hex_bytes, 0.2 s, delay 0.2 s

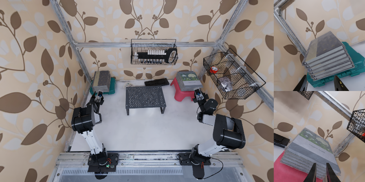R 454 666 554, -5 -8 100, 82 -57 -1, 17. L -334 735 578, -8 -2 100, 86 50 8, 44. Camera 887, -1 77 63, 100 1 0

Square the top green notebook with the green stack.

7FC7F68007FB802803D59800800800800800800876
